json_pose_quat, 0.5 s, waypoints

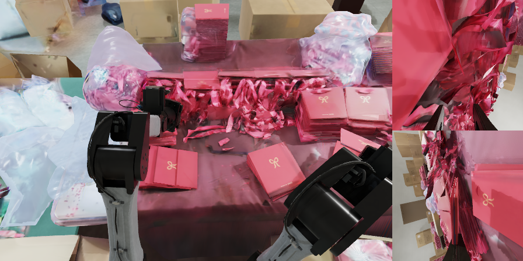R 287 -511 137, 68 -59 -44, -32 30 -90, 2. L 551 29 85, 74 -39 -55, 49 -25 84, 36. Camera -114 1 749, 65 -3 -76, -5 -100 0
{"right": {"position": [0.287, -0.511, 0.137], "rotation": [0.223, -0.345, 0.774, -0.482], "gripper": 0.002}, "left": {"position": [0.551, 0.029, 0.085], "rotation": [0.407, 0.751, 0.459, 0.243], "gripper": 0.036}}

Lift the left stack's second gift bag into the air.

{"right": {"position": [0.286, -0.529, 0.109], "rotation": [0.214, -0.336, 0.782, -0.480], "gripper": 0.000}, "left": {"gripper": 0.037}}
